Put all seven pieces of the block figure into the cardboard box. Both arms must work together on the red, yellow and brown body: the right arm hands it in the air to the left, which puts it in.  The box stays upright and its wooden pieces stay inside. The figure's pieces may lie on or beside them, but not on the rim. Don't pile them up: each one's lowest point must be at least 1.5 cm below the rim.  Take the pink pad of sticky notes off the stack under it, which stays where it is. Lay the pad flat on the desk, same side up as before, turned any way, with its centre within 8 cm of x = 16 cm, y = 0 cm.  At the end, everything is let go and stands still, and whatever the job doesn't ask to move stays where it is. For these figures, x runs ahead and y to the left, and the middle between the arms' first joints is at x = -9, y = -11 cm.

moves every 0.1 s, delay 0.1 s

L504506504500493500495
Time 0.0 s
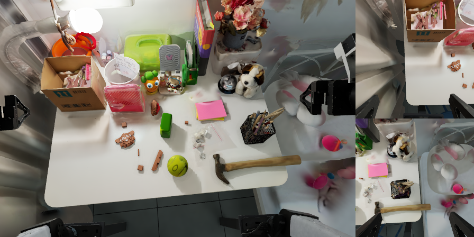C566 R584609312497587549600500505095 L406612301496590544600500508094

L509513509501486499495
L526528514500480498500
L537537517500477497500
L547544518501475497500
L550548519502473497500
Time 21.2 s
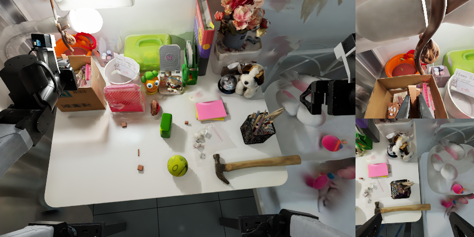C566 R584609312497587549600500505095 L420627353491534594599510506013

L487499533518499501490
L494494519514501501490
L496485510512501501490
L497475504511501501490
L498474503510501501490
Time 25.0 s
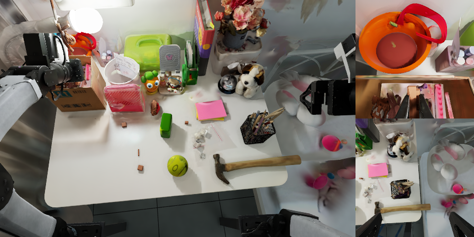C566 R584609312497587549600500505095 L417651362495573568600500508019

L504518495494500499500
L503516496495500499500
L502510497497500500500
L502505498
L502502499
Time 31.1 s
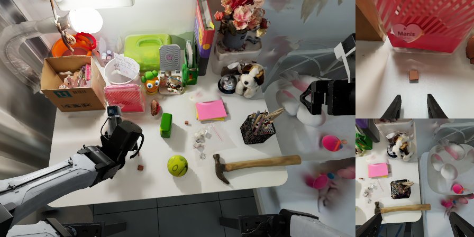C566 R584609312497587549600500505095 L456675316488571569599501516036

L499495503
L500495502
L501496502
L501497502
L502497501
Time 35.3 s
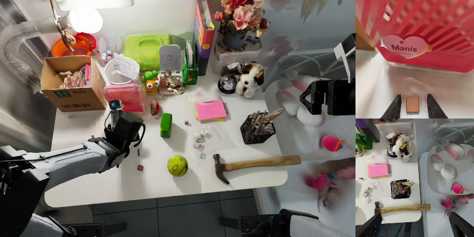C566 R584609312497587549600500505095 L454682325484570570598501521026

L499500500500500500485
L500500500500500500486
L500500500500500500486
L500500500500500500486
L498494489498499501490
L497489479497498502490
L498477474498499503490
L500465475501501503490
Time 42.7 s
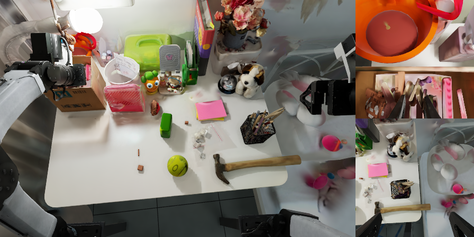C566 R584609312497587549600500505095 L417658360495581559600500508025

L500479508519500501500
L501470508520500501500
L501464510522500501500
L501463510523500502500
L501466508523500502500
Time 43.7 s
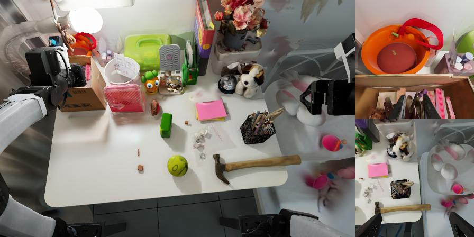C566 R584609312497587549600500505095 L417651363494556583600499508025

L501464503522499503500
L500461503523499503500
L500458502525499503500
L499455500526499503500
L499453498527500503500
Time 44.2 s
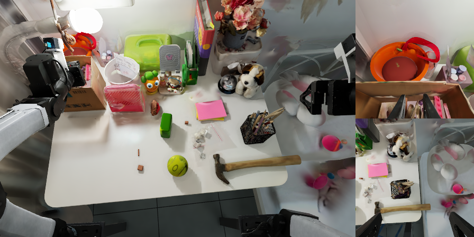C566 R584609312497587549600500505095 L416646364493541591600499508025

L498460495522499503500
L498467492518499504500
L505484478501500504500
L512498464486500504500
L525505444473502504512
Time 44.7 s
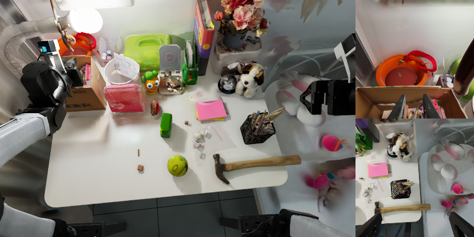C566 R584609312497587549600500505095 L416641362492530595600499509025

L538514429464504504512
L546516420460506503506
L545515417460505503500
L542515417462504503500
L540517416463503503500
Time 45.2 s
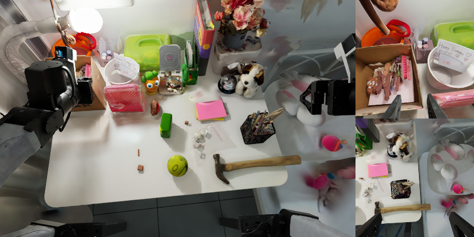C566 R584609312497587549600500505095 L434638339500562579600502498036

L537526419464503503500
L534533422466502503500
L531540424467502504500
L531543427467502505500
L533544430468502505500
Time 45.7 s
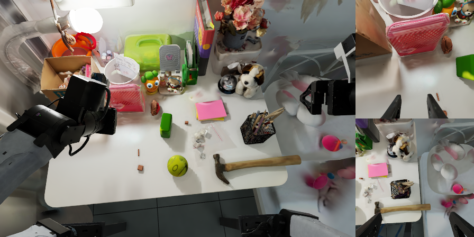C566 R584609312497587549600500505095 L454647312505588547599501488036

L535544432468503505500
L535542437471503504500
L534539442474503503500
L523534456481502503500
L512530469487502504500
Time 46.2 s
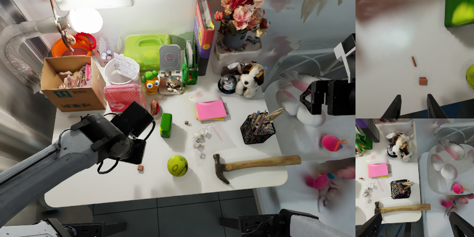C566 R584609312497587549600500505095 L470664291503599512598500480036

L502520481493501503500
L496513486495500503500
L494508489497500503500
L495506490497500503500
L494506491497501503500
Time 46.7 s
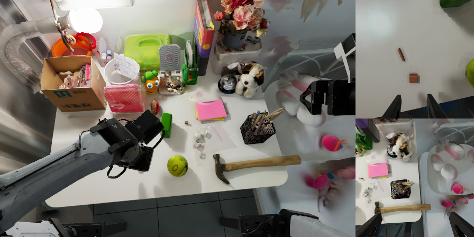C566 R584609312497587549600500505095 L473669287502600505598499480036

L495506490497501503500
L495506491498501502500
L496504493
L497501497
hold
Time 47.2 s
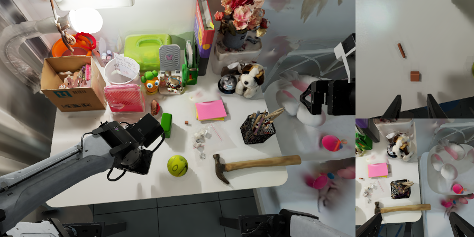C566 R584609312497587549600500505095 L472670285500600503598501479036

hold
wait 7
L503508503501500499500
L507517507502500498500
L506525506
L504529505
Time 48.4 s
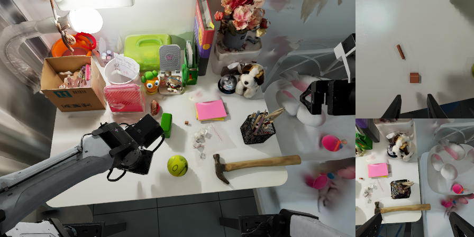C566 R584609312497587549600500505095 L472672285501600505598500479036

L502529503500500501500
L502525502
L501520502499500501500
L499518501
L499514501
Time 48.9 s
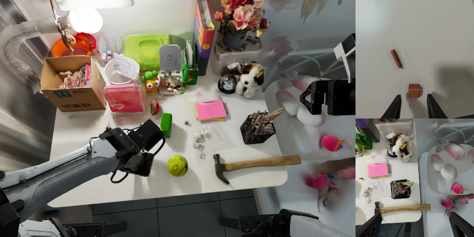C566 R584609312497587549600500505095 L472679285501600504598500479036

L499512499
L500509500
L500509499
L499509499498500502500
L499509499498500502500
L499508499
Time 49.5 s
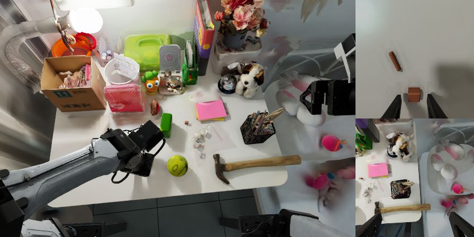C566 R584609312497587549600500505095 L472681285501600504598500479036

L500504500
hold
hold
hold
L500500500500500501464
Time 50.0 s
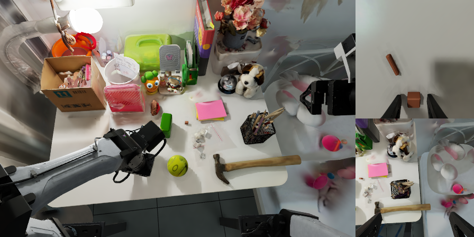C566 R584609312497587549600500505095 L472682285500600504598500479036

L500500500500500500464
L500500500500500500486
L500499500500500500486
L500499500500500500486
L496488496499501502490
L492477493498501504490
L491462501502501503490
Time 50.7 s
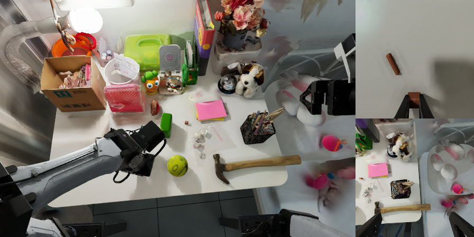C566 R584609312497587549600500505095 L472682285499600502598501479014

L492449512508502500490
L484441535520501496490
L474440552529500495490
L461440564536498495490
L458440569540497496490
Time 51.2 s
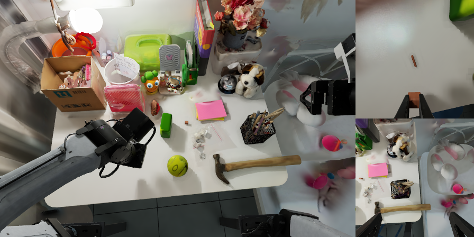C566 R584609312497587549600500505095 L466665293503598518598501481014

L457439570542497496490
L459437572543497496490
L459435575545497496490
L459432577547496496490
L456432578548495497490
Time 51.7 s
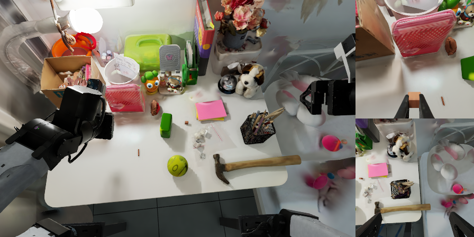C566 R584609312497587549600500505095 L447647317505580560600501491014

L456431579549495498490
L456433579549495499490
L458437579549495499490
L461450575545496500490
L464457570543497501490
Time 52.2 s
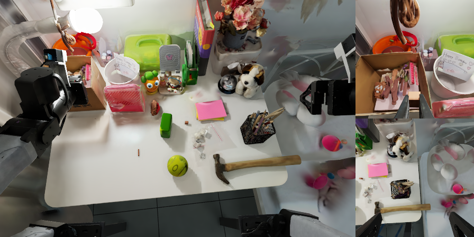C566 R584609312497587549600500505095 L426635344495545589600502505014

L474477554532498501490
L482494540523499501490
L492486523518500501490
L497476513515501501490
L499468506514501501490
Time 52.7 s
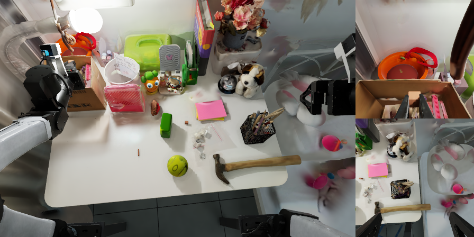C566 R584609312497587549600500505095 L416642361490528596599500510014

L499469504512501501490
L499473503510501501490
L499475503509501501490
L499478502508501501490
L499481502507500501490
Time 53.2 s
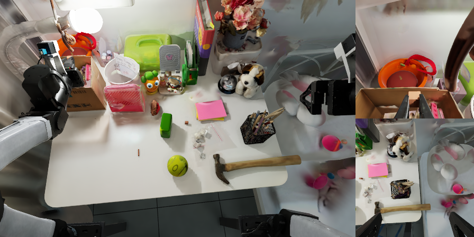C566 R584609312497587549600500505095 L416639362491522597600500510014

L500485501505500501490
L500490500503500501490
L500493500
L500496500
hold
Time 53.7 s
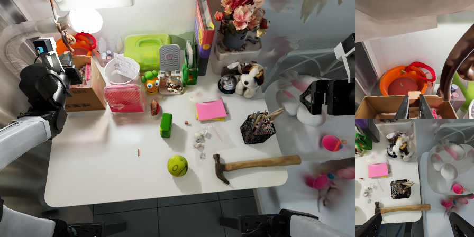C566 R584609312497587549600500505095 L416635363491516598600501509014

hold
hold
L501517499490500499490
L502534497480500498490
L503543495472501497490
L503547492468501497490
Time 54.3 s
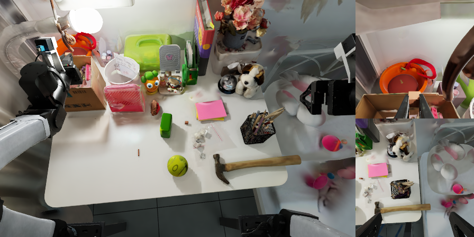C566 R584609312497587549600500505095 L416637363491524597600501509014

L504547490467501496490
L503548487466500496490
L503549485465500496490
L502553483464500496490
L502557481463500496490
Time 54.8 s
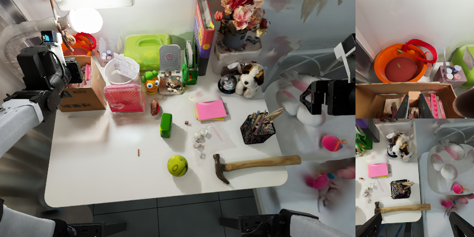C566 R584609312497587549600500505095 L417642363493550586600502507014

L501558478463500496490
L500552479466499497490
L499545481469499497490
L499536487477499498490
L498529491483498498490
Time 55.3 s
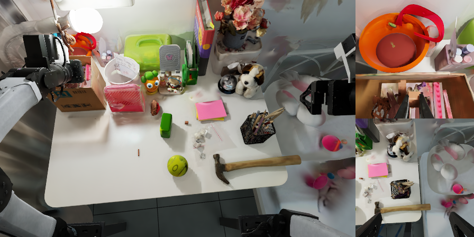C566 R584609312497587549600500505095 L417651361495575566600501506014

L499527491487498498490
L499524492489498498490
L499523492491499498514
L499522493492498498511
L499522494492498499509
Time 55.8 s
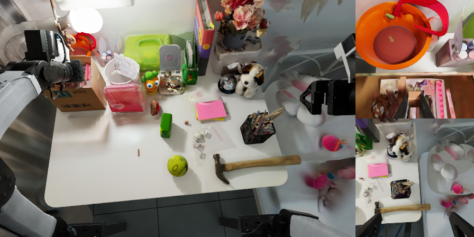C566 R584609312497587549600500505095 L417652360495578562600501506020

L500521494492499499500
L500519494493499499500
L500512496496499499500
L500504498
hold
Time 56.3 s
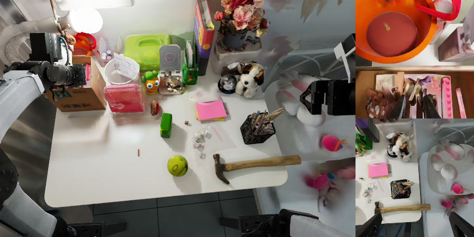C566 R584609312497587549600500505095 L417657359496582557600501507025

hold
hold
L500493505507500501500
L499485511513500501500
L500482512517500501500
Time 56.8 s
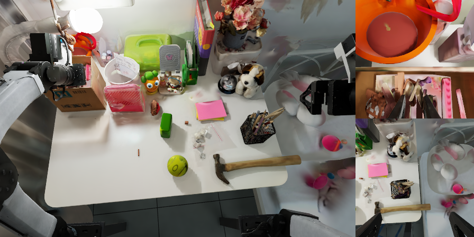C566 R584609312497587549600500505095 L417658359496581558600500507025

L500474511519500501500
L501466511522500501500
L501462512523500502500
L501462511523500502500
L501463510522499502500
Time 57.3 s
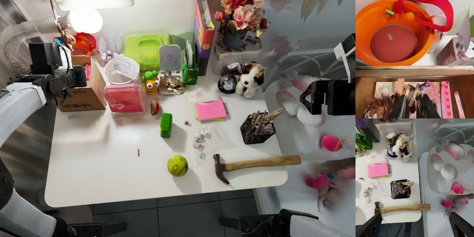C566 R584609312497587549600500505095 L417656361495572570600500507025

L501464509522499502500
L501464508522499502500
L500463507522499502500
L500462506522499502500
L500461506522499503500
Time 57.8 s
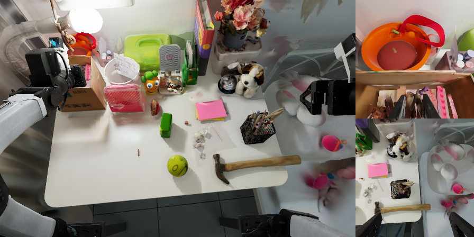C566 R584609312497587549600500505095 L417652362494558581600499508025

L500460506522499503500
L499457505524499503500
L500455504525499503500
L499452502527499503500
L499449502528499504500
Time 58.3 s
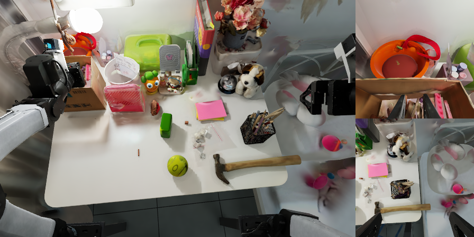C566 R584609312497587549600500505095 L416647363493542590600499508025

L497453498525498504500
L496458495522498504500
L506471484509498504500
L516483476497498504500
L534492464486499505508
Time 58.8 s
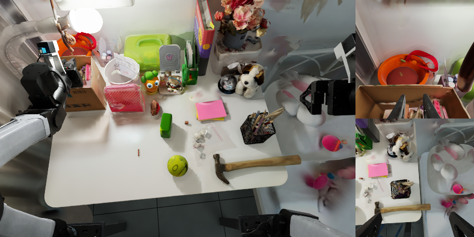C566 R584609312497587549600500505095 L416640361490528595599499510025

L549504455478501505508
L559514449470502504500
L561518448466501504500
L562512453465500502500
L563509454465500502500
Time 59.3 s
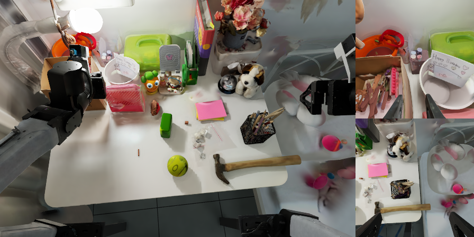C566 R584609312497587549600500505095 L441640348497553585600504501032

L562511456465499502500
L562522455463499503500
L559532450462498504500
L556534448463497505500
L554536446463497506500
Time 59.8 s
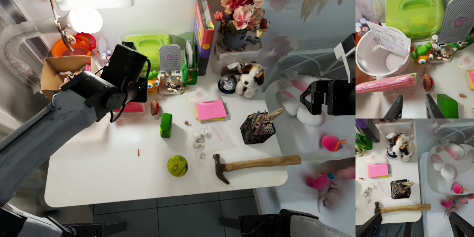C566 R584609312497587549600500505095 L473641337503581559600501494032

L553538445463497507500
L551542447464497507500
L549545447464498508500
L543550457468498507500
L538553466472499506500
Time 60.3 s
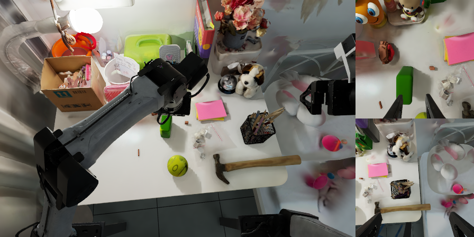C566 R584609312497587549600500505095 L501655324501597523600500493032

L522547480481499506500
L510540492489500505500
L499521493493500504500
L497506493496501503500
L498498493
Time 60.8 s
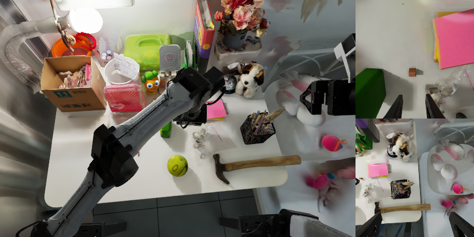C566 R584609312497587549600500505095 L512672322499600506600501493032

L497500493498501503500
L495503492498501504500
L495505492497501504500
L495505494498501503500
L495504496498500503500
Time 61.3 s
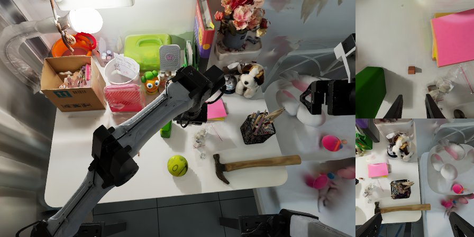C566 R584609312497587549600500505095 L512670322499600506600501493032

L497503497
hold
L501498501
L501498502
L501498502
